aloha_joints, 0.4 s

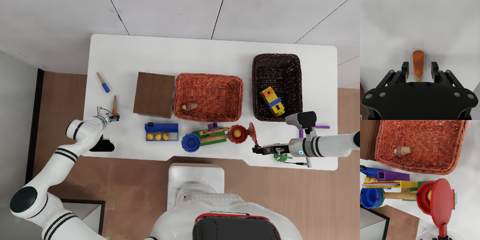R joints 86 44 -26 101 0 39 -33, 240 -168 205, -11 49 -86, 20 -84 -50, 16. L joints -25 -67 -44 -73 -68 47 -24, 353 435 41, 25 7 -97, -3 100 7, 35. Camera 275 115 955, 8 1 -100, 5 -100 -1
[-0.433, -1.172, -0.769, -1.268, -1.194, 0.821, -0.413, 0.59, 1.507, 0.767, -0.456, 1.763, 0.007, 0.672, -0.570, 0.27]

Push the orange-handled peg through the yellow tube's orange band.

[-0.459, -1.268, -0.753, -1.119, -1.201, 0.772, -0.342, 0.57, 1.526, 0.866, -0.420, 1.836, 0.023, 0.517, -0.516, 0.00]
